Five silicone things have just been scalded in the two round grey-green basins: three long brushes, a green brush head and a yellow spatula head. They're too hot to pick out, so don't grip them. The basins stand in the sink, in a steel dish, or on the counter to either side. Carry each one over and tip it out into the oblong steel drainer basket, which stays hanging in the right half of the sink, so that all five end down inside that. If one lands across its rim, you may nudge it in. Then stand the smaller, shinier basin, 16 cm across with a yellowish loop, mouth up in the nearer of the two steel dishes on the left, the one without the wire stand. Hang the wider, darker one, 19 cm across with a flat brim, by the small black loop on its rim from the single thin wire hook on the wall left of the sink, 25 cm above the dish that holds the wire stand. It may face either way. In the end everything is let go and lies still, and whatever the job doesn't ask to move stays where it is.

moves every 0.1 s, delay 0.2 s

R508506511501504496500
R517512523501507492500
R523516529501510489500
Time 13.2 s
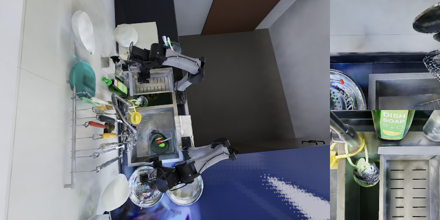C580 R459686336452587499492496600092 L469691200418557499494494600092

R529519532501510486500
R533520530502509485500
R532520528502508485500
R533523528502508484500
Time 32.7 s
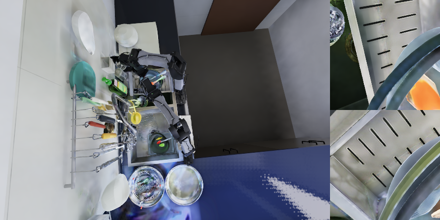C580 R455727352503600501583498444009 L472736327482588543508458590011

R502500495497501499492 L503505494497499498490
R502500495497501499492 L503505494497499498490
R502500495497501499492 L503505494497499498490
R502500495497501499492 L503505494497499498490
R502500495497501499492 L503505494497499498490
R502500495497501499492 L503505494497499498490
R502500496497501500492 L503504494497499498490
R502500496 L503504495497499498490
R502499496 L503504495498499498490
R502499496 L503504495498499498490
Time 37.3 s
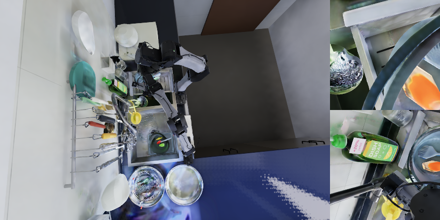C580 R467667332444581516577545545040 L461738330455586526523483596008

R499460484516488521533 L487504520495509531493
R499462484515489521533 L489496522498509532492
R500461483513489522536 L491489523500508534492
R500460481512488523520 L494483523501508534493
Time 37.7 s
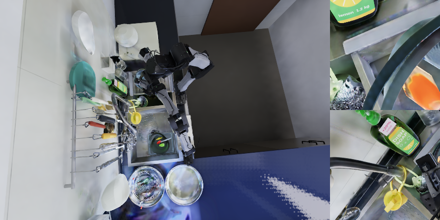C580 R473660319431572508555545570072 L457743333436573524536500593008

R500460480510489523511 L497475523503508535493
R500460479508489524500 L498470523505509535492
R501460477506489524500 L499467520506509535492
R502460475505489524500 L500463518507509535492
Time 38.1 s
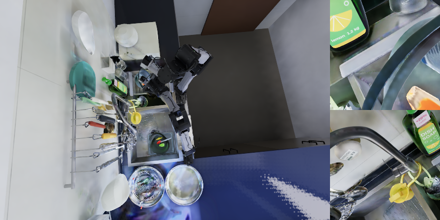C580 R478655308423563495529542586092 L456746336423556529545516588008

R503460473503490524500 L502460516508509534492
R504460472501491524500 L505461515508510532493
R497465482498497520500 L505466513508507525493
R498466480498498520500 L507471511507507523492
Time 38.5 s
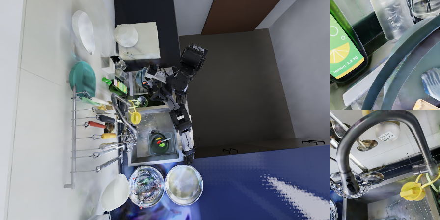C580 R484651299419556481504537593092 L455744338415537537549528583008

R501465474497496520500 L509478509506507522492
R501466474496497518500 L511488507504506518493
R503466472495497518500 L513495506503507517493
R505466469495497518500 L514496507502508517493
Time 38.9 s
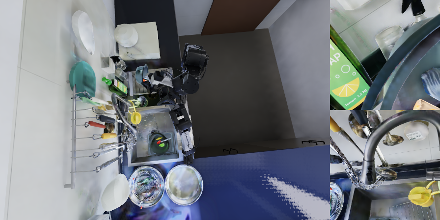C580 R489648293418549470484531594092 L453736340412519544548536580008

R506469470495497517500 L515495507503508515492
R509469469494497517500 L516494507502509516493
R512468467493496517500 L517493507502510516493
R512468469492497515500 L517494507502510515493
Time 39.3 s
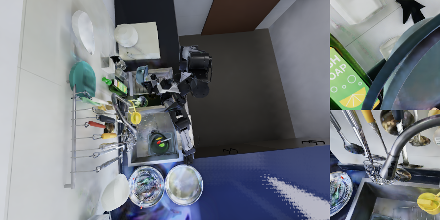C580 R495646285419544461467522592092 L454735340412509546545545577008

R514469469492497515500 L517495506501510516492
R517470467493497515500 L517494505500509516493
R519471468492497515500 L516495504500509516493
R521471467492498514500 L516494503499509516493
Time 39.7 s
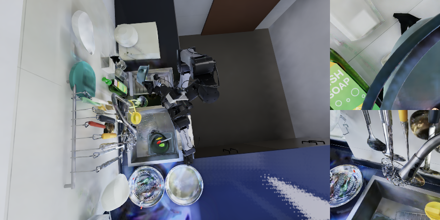C580 R502645277422539451451513586092 L455733341414499551543552573008

R523472468492498514500 L515494502499509516493
R525472467492498513500 L516495501499508516493
R527474468492497513500 L515495500499508516493
R528474469492498512500 L513496499498508516493
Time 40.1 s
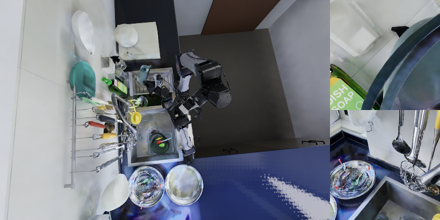C580 R512643268427535441438501578092 L456731342418491556540561569008

R530475469492497512500 L511495498498508516493
R519476475490501509500 L509496498500507513493
R520478476490501508500 L502498496501507511493
R523477475490501508500 L495499496501508510493
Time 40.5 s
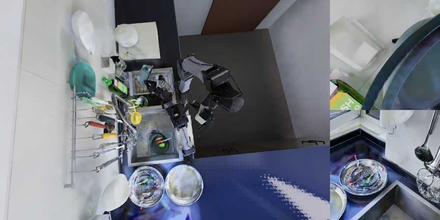C580 R524643259433531432427488567092 L457729342422483561534569563008

R532479469491499509500 L489500495501509509493
R523480473490501507500 L493500497501508507493
R523480475490502506500 L493494499502508507493
R523478476489501505500 L495489502503509507493
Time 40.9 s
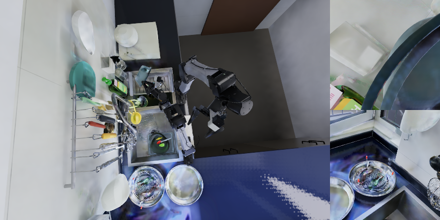C580 R532642254437528428423481560092 L452729340425481563533572561008

R528480474490500506500 L493486504503509507493
R525482475490501505500 L493485503503508506493
R513481481489504502500 L494483503502506505493
R504479487488507499500 L497484505501506503493
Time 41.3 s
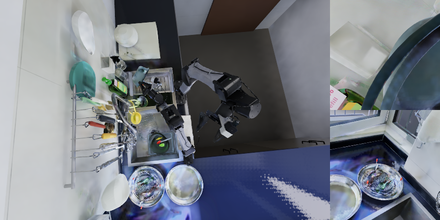C580 R540642248441526423419473552092 L447727339428479566532574559008

R498478492487508498500 L500481507502506503493
R496480494487508497500 L501476506503505503493
R496484494488508499500 L501473505504505503493
R496484494488508498500 L501470503504504503493
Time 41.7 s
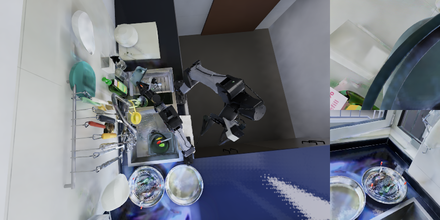C580 R543641246443525422419471550092 L444727339429481568534575557008

R496485495489508498500 L501466503505504504493
R495484497489507497500 L501461503506504504493
R497487497490506497500 L502459503507504505493
R499490496492504497500 L503460502508504505493
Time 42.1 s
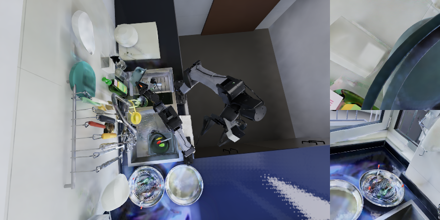C580 R543640245440521423421472554092 L442727339429484568535576554008

R500494496495502497500 L504464502508504505493
R501498497498501498500 L505468502507504504493
R501501497 L506470502507504504493
R502501498 L506470502507504504493
